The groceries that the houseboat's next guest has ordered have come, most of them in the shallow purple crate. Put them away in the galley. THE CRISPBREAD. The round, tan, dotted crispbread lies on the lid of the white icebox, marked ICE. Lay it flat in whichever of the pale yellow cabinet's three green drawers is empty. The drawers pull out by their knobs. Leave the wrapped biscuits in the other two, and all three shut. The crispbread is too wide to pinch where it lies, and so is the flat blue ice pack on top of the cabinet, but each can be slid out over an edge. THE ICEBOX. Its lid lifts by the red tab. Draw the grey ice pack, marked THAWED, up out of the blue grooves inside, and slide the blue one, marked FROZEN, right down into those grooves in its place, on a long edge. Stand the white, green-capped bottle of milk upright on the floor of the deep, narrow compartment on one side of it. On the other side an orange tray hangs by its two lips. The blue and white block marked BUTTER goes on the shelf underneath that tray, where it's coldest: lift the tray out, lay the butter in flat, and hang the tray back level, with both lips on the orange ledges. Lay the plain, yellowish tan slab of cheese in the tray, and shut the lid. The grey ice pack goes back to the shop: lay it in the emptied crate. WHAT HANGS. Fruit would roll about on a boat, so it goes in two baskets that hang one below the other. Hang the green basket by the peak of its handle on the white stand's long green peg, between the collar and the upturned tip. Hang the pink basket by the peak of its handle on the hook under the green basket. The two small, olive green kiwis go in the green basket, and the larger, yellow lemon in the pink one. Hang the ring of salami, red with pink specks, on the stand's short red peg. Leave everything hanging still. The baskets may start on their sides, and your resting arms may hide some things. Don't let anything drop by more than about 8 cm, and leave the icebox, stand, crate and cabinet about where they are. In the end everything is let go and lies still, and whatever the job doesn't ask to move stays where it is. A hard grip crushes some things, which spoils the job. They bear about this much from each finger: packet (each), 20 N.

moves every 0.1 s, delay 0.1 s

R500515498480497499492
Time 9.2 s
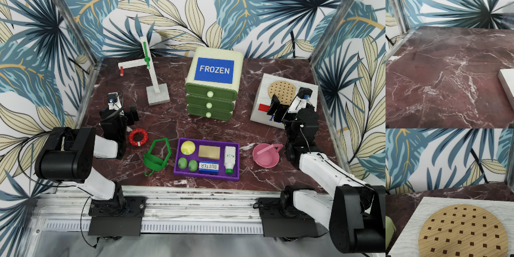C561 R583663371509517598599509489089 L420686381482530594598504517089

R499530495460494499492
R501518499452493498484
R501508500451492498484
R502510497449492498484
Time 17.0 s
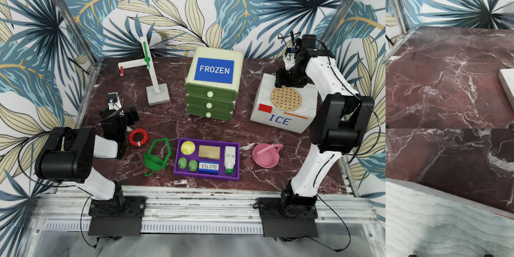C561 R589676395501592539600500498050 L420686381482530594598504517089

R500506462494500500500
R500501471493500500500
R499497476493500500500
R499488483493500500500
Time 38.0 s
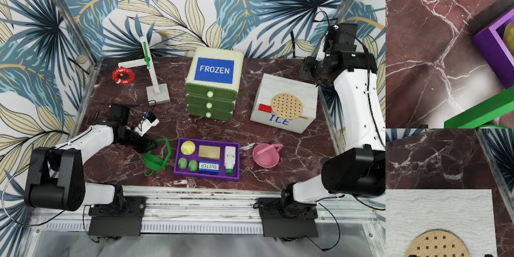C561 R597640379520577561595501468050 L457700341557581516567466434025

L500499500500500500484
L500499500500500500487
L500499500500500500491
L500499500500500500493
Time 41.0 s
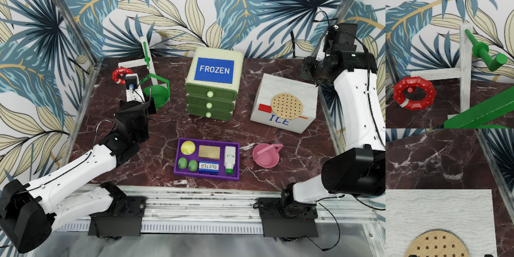C561 R597640379520577561595501468050 L451639368483506598598504517006

L496481500509494497494
L496483498508496496494
L497485498507498496494
L498488498505498497494
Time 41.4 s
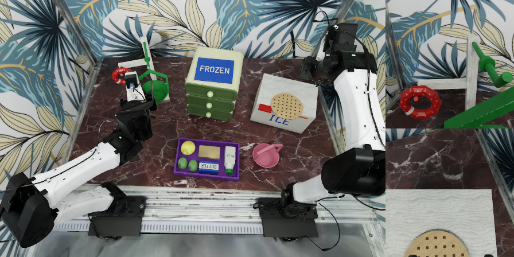C561 R597640379520577561595501468050 L451636369479502598598503521006

L499490498505499498494
L499492499504499498494
L499494499503500498494
L499497500
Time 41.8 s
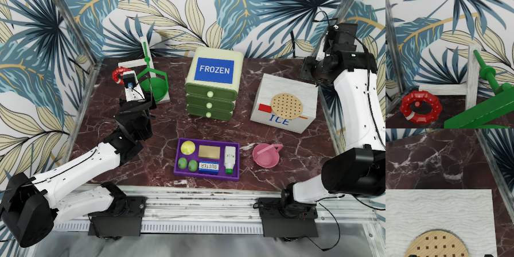C561 R597640379520577561595501468050 L450634369478499598598500522006

hold
hold
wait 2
L499499510501501500494
L500498521502503499494
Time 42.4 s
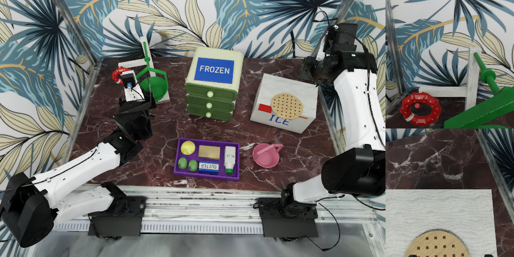C561 R597640379520577561595501468050 L450634369478499598598499522006

L498498531502503499494
L498496535502503499494
L498489534504503498494
L497486533506502497494
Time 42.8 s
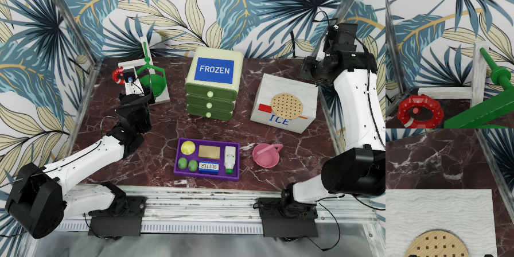C561 R597640379520577561595501468050 L448637377477500597597502523006

L498492524506502497494
L500499515505501497494
L502503507504502497494
L502507504503501498494
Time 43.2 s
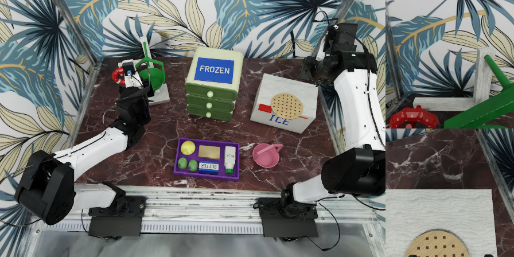C561 R597640379520577561595501468050 L447638383477498597597500523006

L501514503
L501519504499501500494
L501513504
L501505503
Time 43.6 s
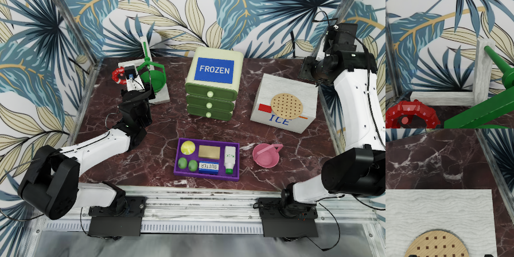C561 R597640379520577561595501468050 L447643383477498597597500523006

L500501503
L500502503
L500502503
L500502503
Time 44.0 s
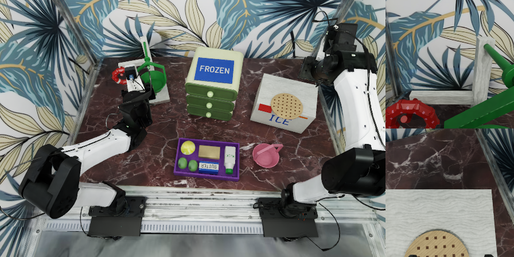C561 R597640379520577561595501468050 L447642384477498597597500523006

L500502502
L501502502
hold
hold
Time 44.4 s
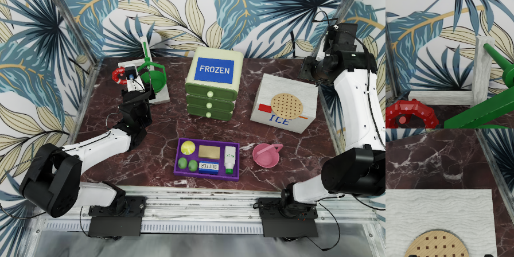C561 R597640379520577561595501468050 L447643384478498597597500522006

hold
hold
L500501500500500500524
L500501500500500500524
L500501500500500500519
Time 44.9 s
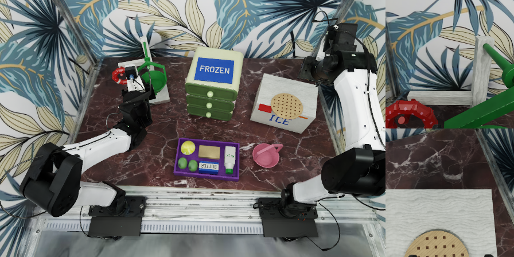C561 R597640379520577561595501468050 L447643384478497597597499522028

hold
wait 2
L499502490499498501500
L499503480498496501500
L508504464499499501500
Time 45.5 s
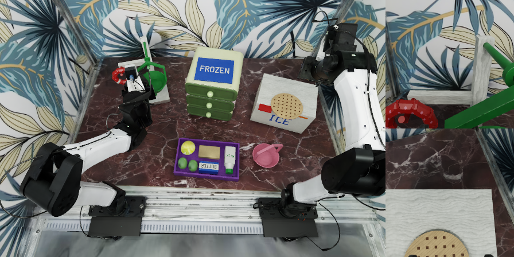C561 R597640379520577561595501468050 L447644383477499597597500523029

L518500451500503500500
L537508451500514500500
L551516457499522501500
L563527462497529503500
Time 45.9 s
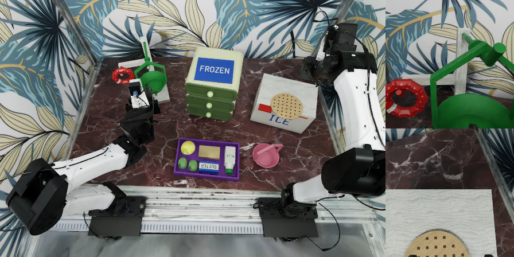C561 R597640379520577561595501468050 L458646368491498600600499509029

L571530463497533503500
L575527461498536501500
L578526461498538500500
L579526459498539499500
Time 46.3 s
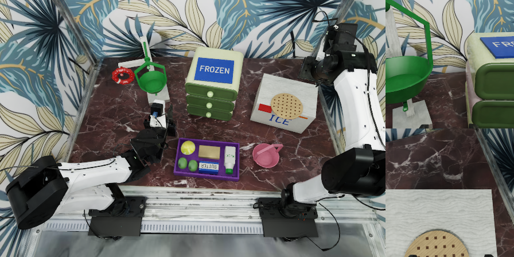C561 R597640379520577561595501468050 L480658355527504596596503473029

L580525457499539499500
L580525455498540499500
L579525453498540499500
L578523453498540498500
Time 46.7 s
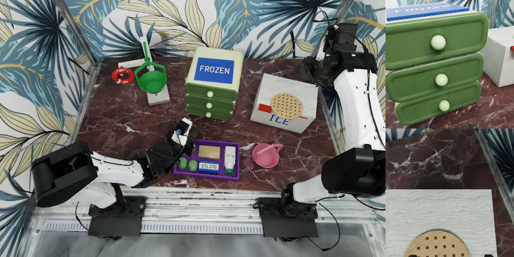C561 R597640379520577561595501468050 L503673342562513578578505437029

L581521453498540497500
L579516455498538496500
L574515456498537497500
L560510464499530497500
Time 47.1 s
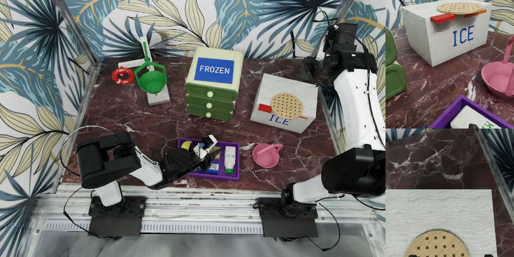C561 R597640379520577561595501468050 L526685329585520549549502413029

L549508471499524498500
L535504479501516498500
L526501484501511498500
L516498489502507498500
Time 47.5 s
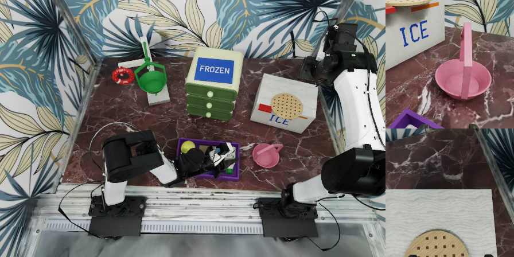C561 R597640379520577561595501468050 L537690323592521532533499406029

L511495492502505498500
L508493495503503498500
L507493496503503498500
L507493496503502498500
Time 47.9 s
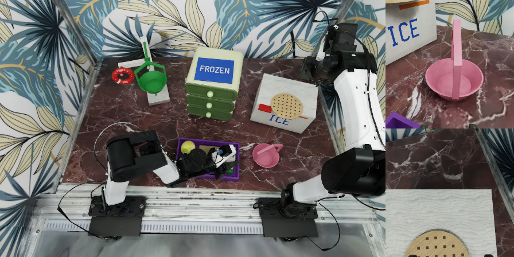C561 R597640379520577561595501468050 L538690322593521529530498405029

L507493497503502498500
L506494497503501499500
L503497498
hold
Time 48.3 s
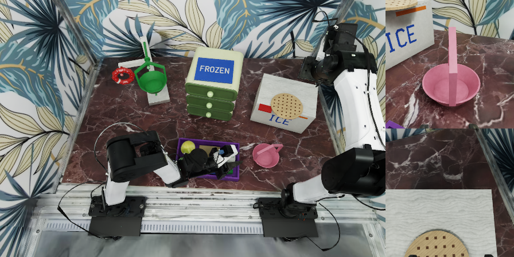C561 R597640379520577561595501468050 L540689322594519528529500404029

hold
hold
hold
L512504505500497500500
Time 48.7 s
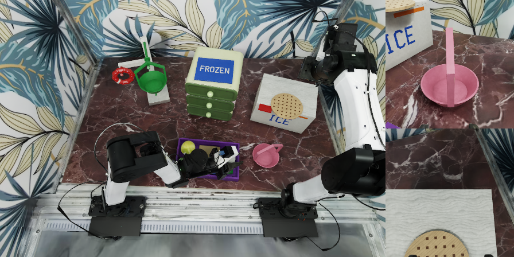C561 R597640379520577561595501468050 L540688321594519528528501404029

L525508509500494501500
L534510510499494501500
L534511510499495502500
L527513511498496503500
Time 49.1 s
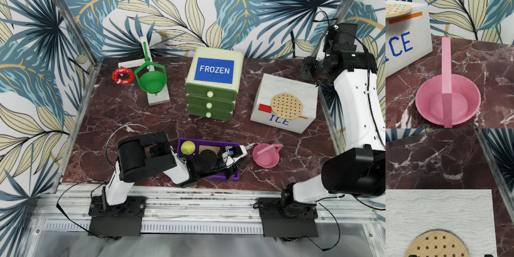C561 R597640379520577561595501468050 L549689322594516530530502405029

L524514511498498503500
L518513509497498503500
L514511508497499503500
L506510505497499503500
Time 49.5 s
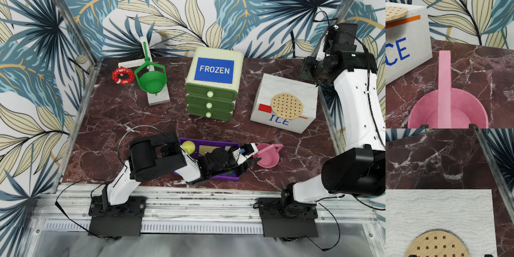C561 R597640379520577561595501468050 L558690325594516532532502405029

L502509503497499503500
L499510502497499503500
L498510502497499503500
L499509502498499502500
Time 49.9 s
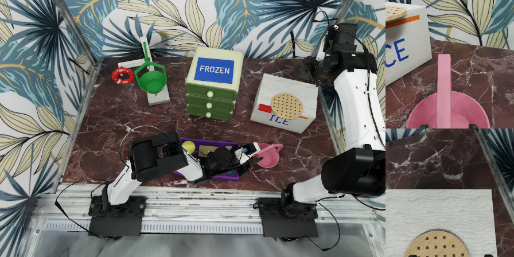C561 R597640379520577561595501468050 L559690326593516532532502405029

L499508502498499502500
L499507502498499502500
L499504502
L499501502
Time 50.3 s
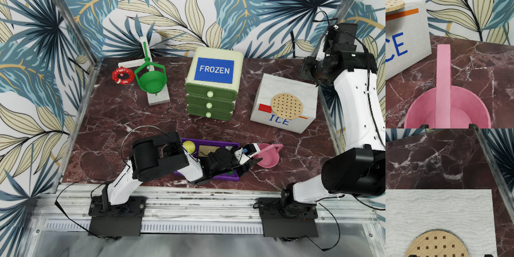C561 R597640379520577561595501468050 L559692326593519532532501405029

L499500502
L500499502
hold
L500499501500500500492
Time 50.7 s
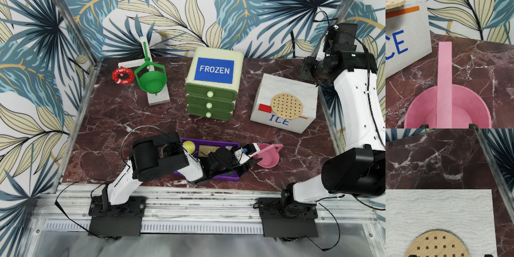C561 R597640379520577561595501468050 L559692326593519532532501405029

L500499500500500500492
L500500500500500500484
L500499499500500500486
L500499500500500499488
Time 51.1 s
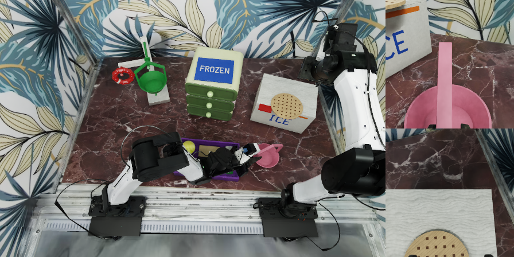C561 R597640379520577561595501468050 L559692326593519532532501405010

L500499500500500500492
L500499500500500500495
L500499500500500500495
L499489499500500502491
L498478498499501504491
L486461502499501502491
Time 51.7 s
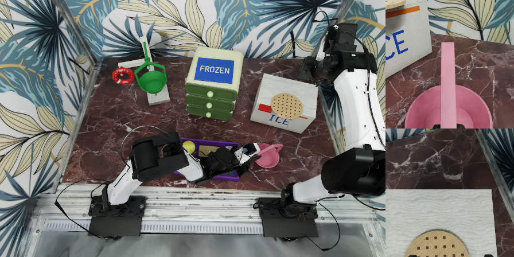C561 R597640379520577561595501468050 L559692326592521532532501405009

L475446506501502499491
L452448513502502496491
L435460520502503496491
L424478522501503499491
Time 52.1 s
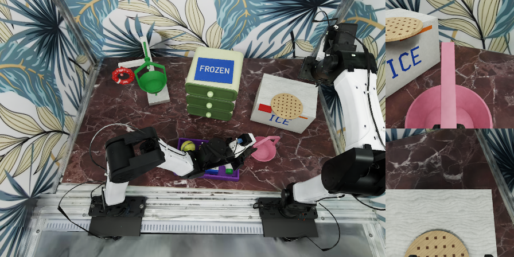C561 R597640379520577561595501468050 L549679330592520533534500406009

L423485519502505500491
L425486515502507500491
L427485512503508499491
L427488511503509499491
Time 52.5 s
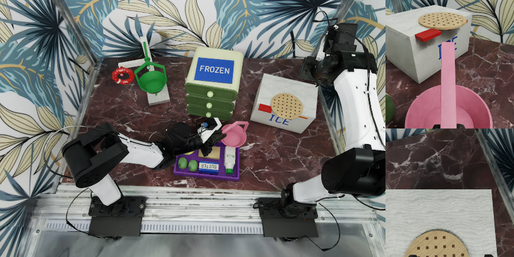C561 R597640379520577561595501468050 L519675343590521537538498408009

L428492509503509499491
L428497508503510499491
L429500507503510499491
L429504507503510500491
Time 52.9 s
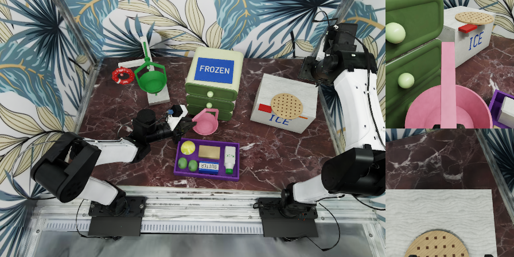C561 R597640379520577561595501468050 L495673353589520540542498409009

L430506506504510500491
L434507507503509499491
L438507510503508499491
L452505510503507499491
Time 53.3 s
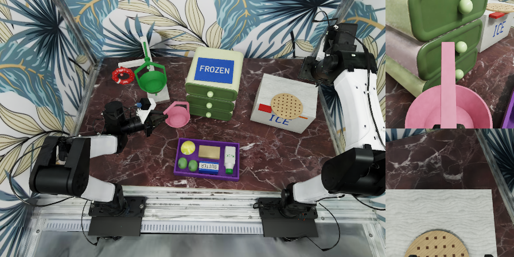C561 R597640379520577561595501468050 L465677364587521545546498411009

L462503507503507499491
L477500502503506499491
L484499501503505498491
L493497496503505498491
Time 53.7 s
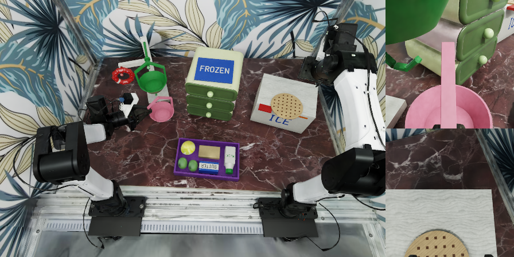C561 R597640379520577561595501468050 L453678370586522546547500412009

L499497495502505498491
L503495494502506498491
L504494494502505498491
L504495494502505498491
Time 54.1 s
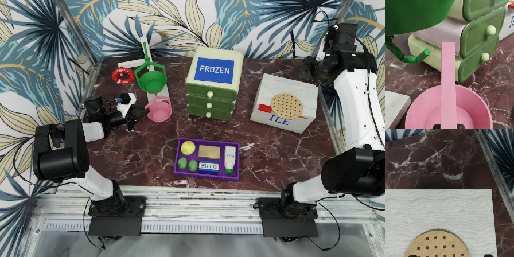C561 R597640379520577561595501468050 L452679370586522546547500412009

L504495494502505497491
L503496495502504498491
L502497497501503498491
L500498498
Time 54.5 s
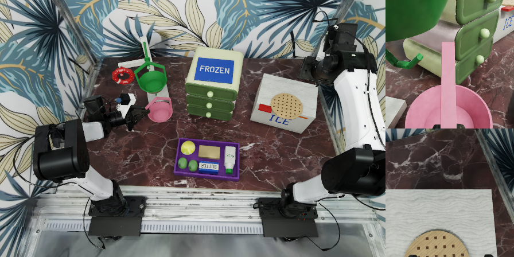C561 R597640379520577561595501468050 L453678369588519543543501410009

hold
hold
hold
hold
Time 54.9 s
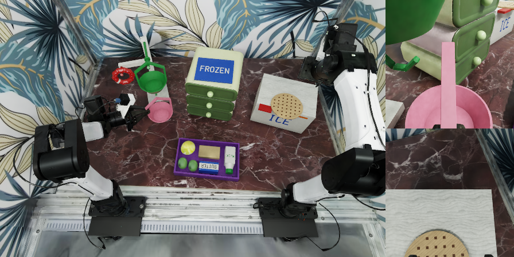C561 R597640379520577561595501468050 L453677368589519542542501409009

L497501510
L495502519498501500491
L492501529499502500491
L491501531
L493506522500502500491
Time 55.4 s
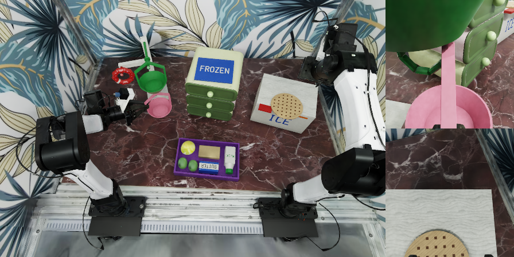C561 R597640379520577561595501468050 L451677377589519541541501409009

L496512513500501500491
L499516504
L500517500499501499491
L500510500
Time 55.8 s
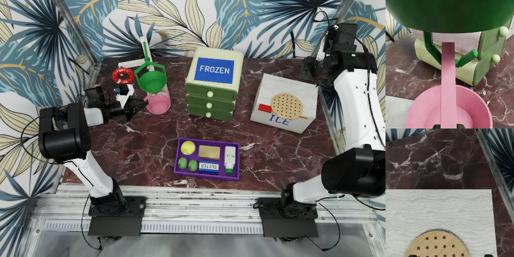C561 R597640379520577561595501468050 L450681381590519540541499409009

L501505499
L500502499
L500502499
L500502499
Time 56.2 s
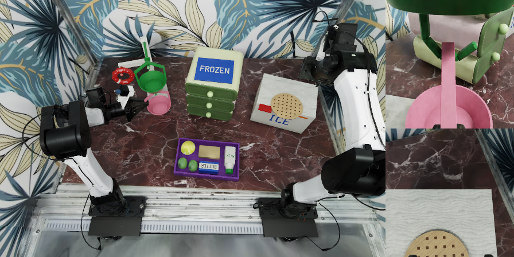C561 R597640379520577561595501468050 L450682381590518539540500408009

L500502499
L500502498
L501503498
L501503498
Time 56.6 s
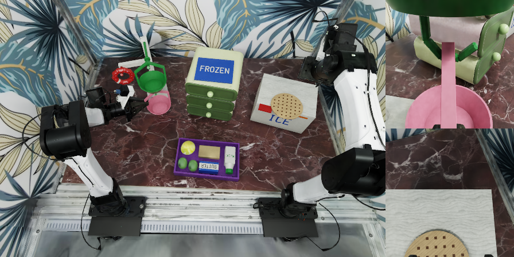C561 R597640379520577561595501468050 L450682381590518540540501408009

L501503498
L501502499
L500502499
hold
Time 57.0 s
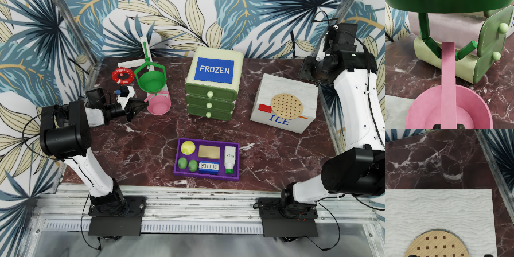C561 R597640379520577561595501468050 L450682381590518540540501408009

L500501499498500500521
L500501499498499500521
L500502499498499500517
hold
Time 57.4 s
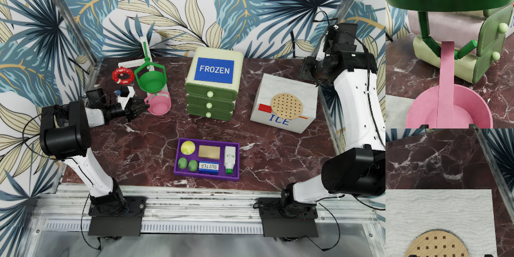C561 R597640379520577561595501468050 L450683380590518539540501408029

hold
hold
L494502490498501500500
L488504479496503500500
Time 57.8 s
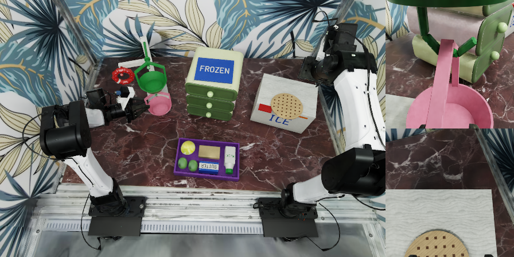C561 R597640379520577561595501468050 L450683380590519539540499408029

L478500472496503502500
L472491469499504504500
L487490466500508514500
L505496461498511522500
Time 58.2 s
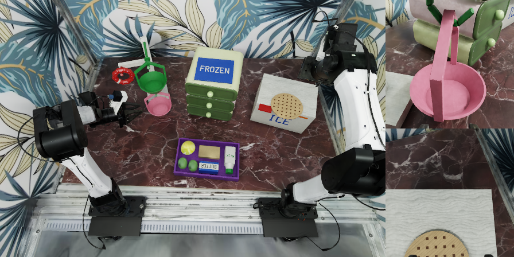C561 R597640379520577561595501468050 L439684375588525539541498409029

L529504450494514531500
L540508445492516538500
L545512440491516541500
L541514440490514542500
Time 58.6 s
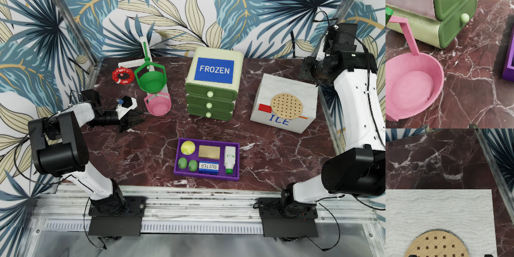C561 R597640379520577561595501468050 L452683360581553524523508403029

L537516441489511543500
L535516443489509543500
L534514444491508542500
L532512446492508540500
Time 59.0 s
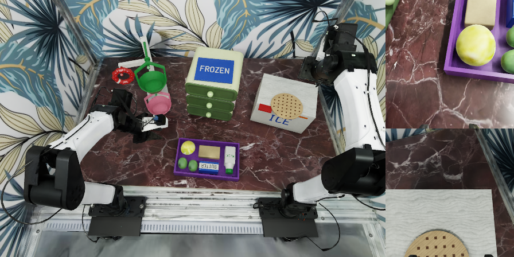C561 R597640379520577561595501468050 L469686340558581505498508400029

L526507458495506534500
L523500470498505527500
L517499483500503519500
L513499488501503513500
